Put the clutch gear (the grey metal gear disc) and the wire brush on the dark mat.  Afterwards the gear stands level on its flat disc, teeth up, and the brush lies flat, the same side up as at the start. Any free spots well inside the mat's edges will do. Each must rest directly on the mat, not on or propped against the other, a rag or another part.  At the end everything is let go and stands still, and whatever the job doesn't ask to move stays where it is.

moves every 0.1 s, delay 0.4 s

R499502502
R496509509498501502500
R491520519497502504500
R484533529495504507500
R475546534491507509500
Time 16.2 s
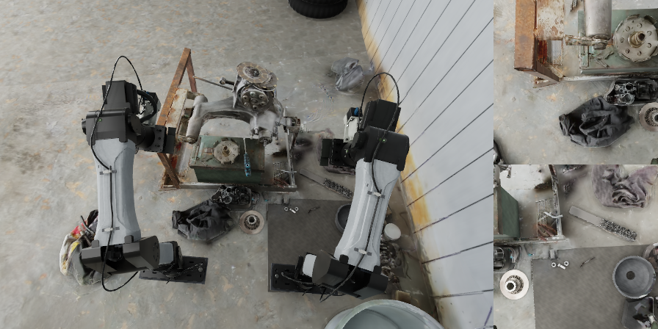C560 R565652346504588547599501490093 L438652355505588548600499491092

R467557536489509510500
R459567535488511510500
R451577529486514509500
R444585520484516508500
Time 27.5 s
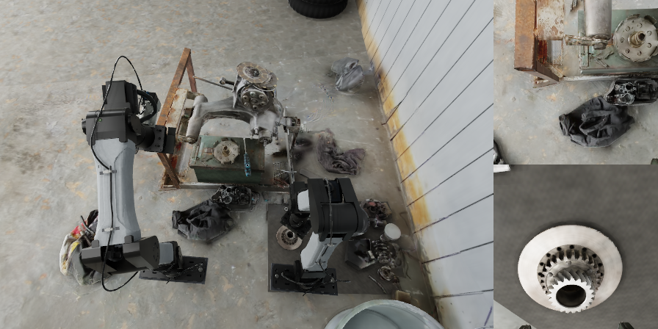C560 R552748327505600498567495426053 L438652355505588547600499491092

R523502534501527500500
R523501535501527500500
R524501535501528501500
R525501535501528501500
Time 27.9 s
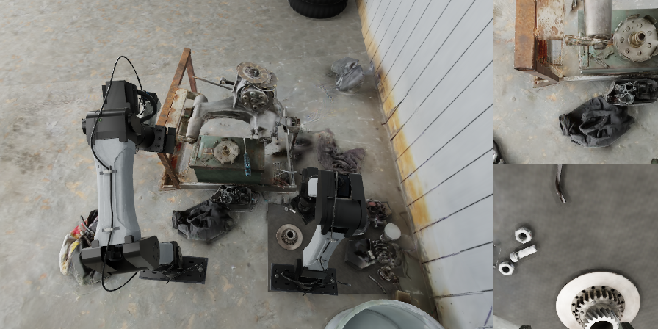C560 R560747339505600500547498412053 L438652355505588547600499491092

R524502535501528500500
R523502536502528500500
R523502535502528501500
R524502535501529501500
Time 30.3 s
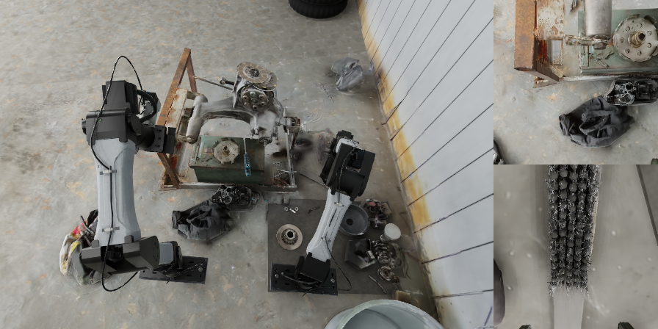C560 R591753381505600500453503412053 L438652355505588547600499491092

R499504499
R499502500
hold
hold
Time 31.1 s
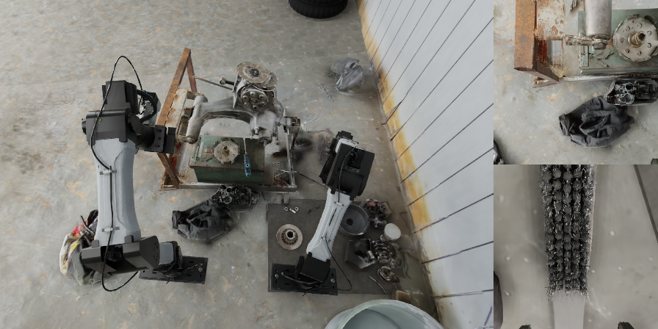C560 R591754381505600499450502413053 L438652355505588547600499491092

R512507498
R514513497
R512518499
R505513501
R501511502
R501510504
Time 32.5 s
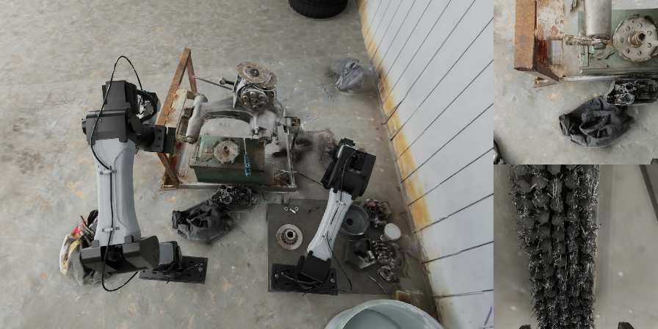C560 R595764379503600498447500415053 L438652355505588547600499491092

R501501503
R502500503
R502500503
R501500502
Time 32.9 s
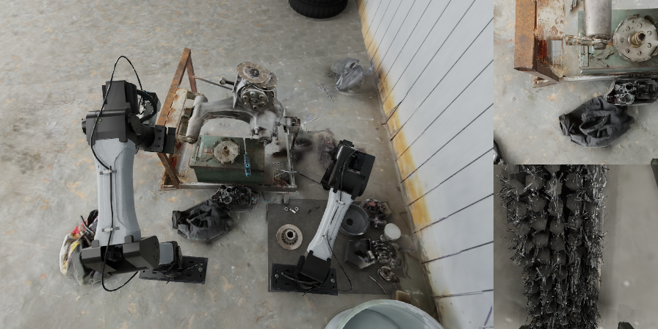C560 R595766379503600498447500415053 L438652355505588547600499491092

hold
hold
hold
R500500500500501500462
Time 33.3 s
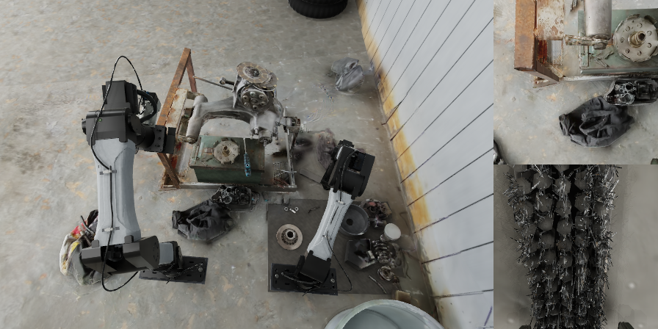C560 R596766380503600499448501414053 L438652355505588547600499491092

R500500500500501500462
R500500499500501500482
R500500498500501500483
R500500498500501500483
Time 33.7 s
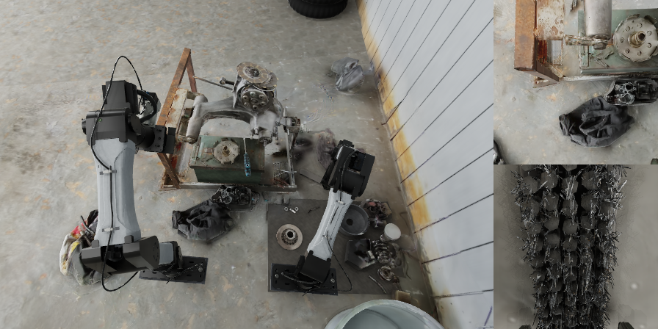C560 R596766380504600500449502414033 L438652355505588547600499491092

R499500498
R499500498
hold
R499500498
R499500498
R499500498
R499500498
R499500498
R499500498
R499500498
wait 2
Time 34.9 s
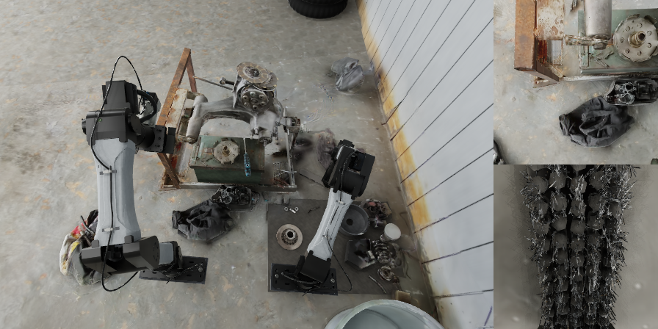C560 R596766380504600500449502414033 L438652355505588547600499491092

hold
R499485498
R498470498
R499455500500495500490
R501442504501490499490
R501443500503482497490
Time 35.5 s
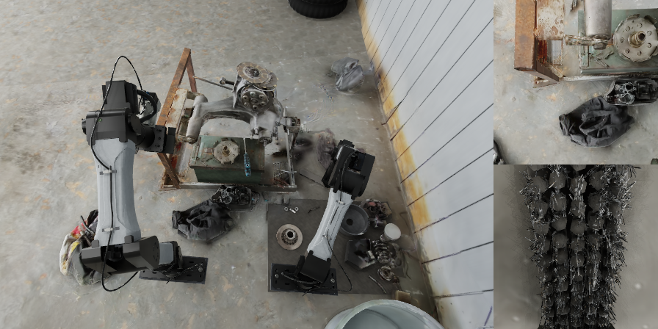C560 R596766380504600500449502414033 L438652355505588547600499491092

R502449501506475496490
R499461489505471497490
R498472483504469497490
R497480479503468497490
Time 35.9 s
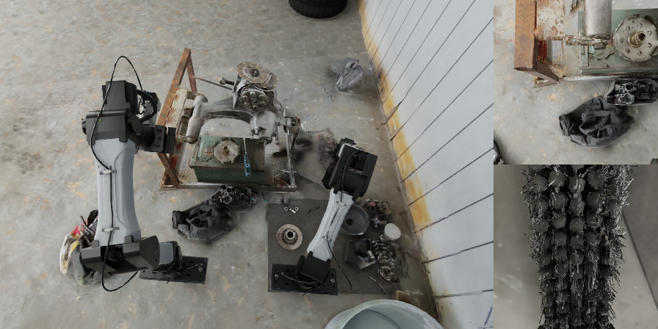C560 R593756376500600495452496412033 L438652355505588547600499491092

R498483479503467497490
R498483479504467497490
R499483480504467497490
R499483480504467497490
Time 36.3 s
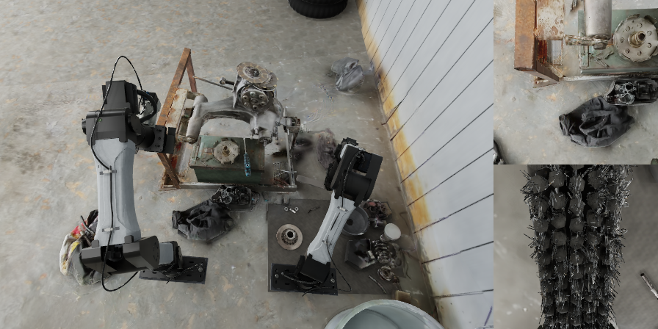C560 R590750366500600495475496403033 L438652355505588547600499491092

R499485480504466497490
R498486479504466497490
R498487479504466497490
R498487480503466497490
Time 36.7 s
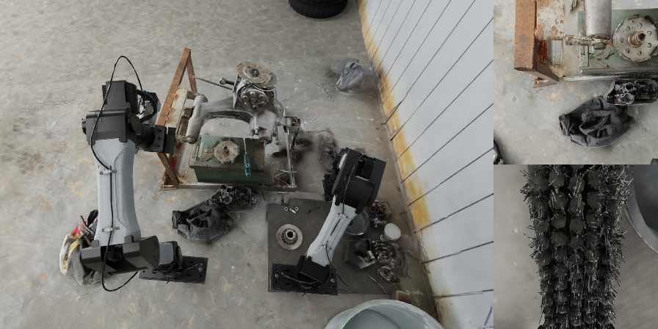C560 R586749355500600495503495400033 L438652355505588547600499491092

R498488480503467497490
R499489480504467497490
R499490480504467497490
R499490479503466497490
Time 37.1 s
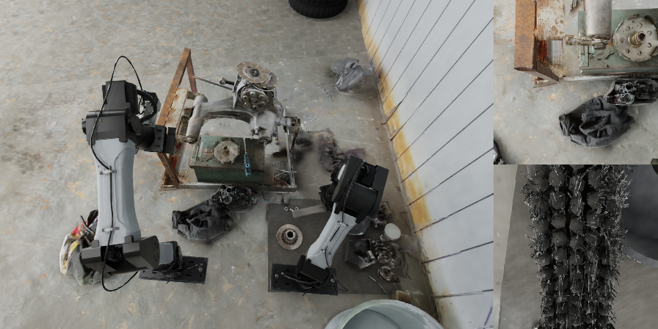C560 R583749343501600496531496405033 L438652355505588547600499491092

R498491480503466497490
R499492480503466497490
R499493479503466497490
R500499480503466497490
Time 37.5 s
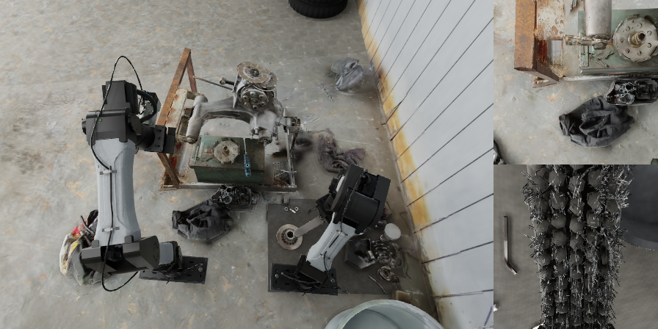C560 R579748332501600496556496417033 L438652355505588547600499491092

R500505482503466497490
R502515489502466497490
R503521494501466497490
R505525500500471498490
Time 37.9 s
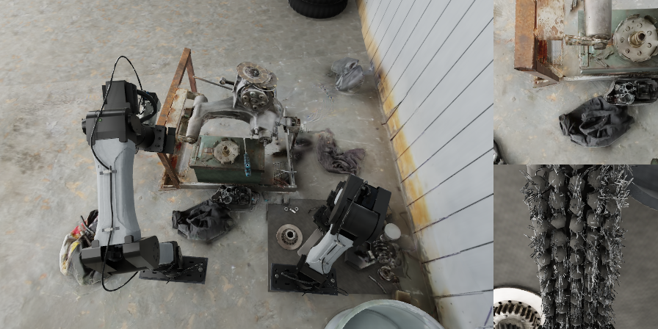C560 R576748321502600497577497436033 L438652355505588547600499491092

R503526498498477499490
R503522501499482499490
R504517503499487499490
R504514504499491499490
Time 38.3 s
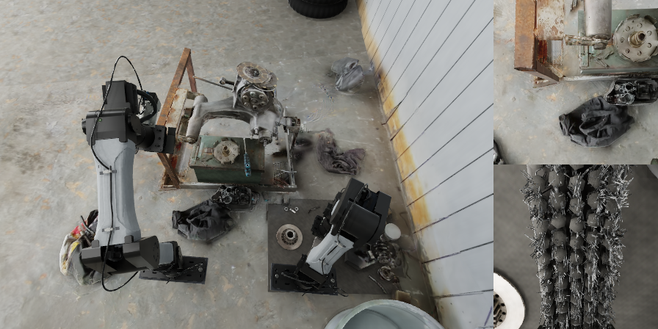C560 R575755318504600501591497459033 L438652355505588547600499491092

R505511505500493499490
R506509507501494499490
R507507508501495498490
R506508508501496499490
